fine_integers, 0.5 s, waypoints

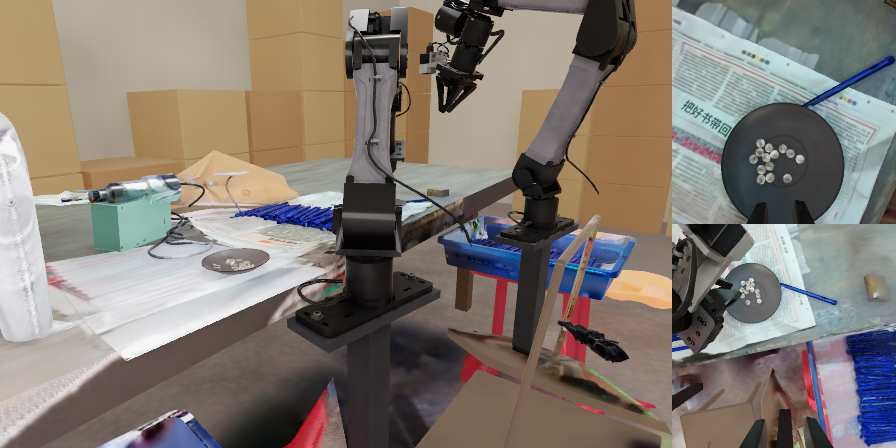R 245 -257 261, 41 -1 -91, -2 -100 0, 24. L 365 -176 92, 36 -43 -83, -76 -65 0, 17. Camera -369 628 267, 73 -63 -27, -66 -75 -2
24459,-25686,26085,30642,-233,6563,2404,36530,-17554,9222,25353,-11607,7744,1685

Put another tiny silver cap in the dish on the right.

24456,-25682,26098,30639,-233,6577,2482,33109,2754,10502,28396,-9160,4535,1564
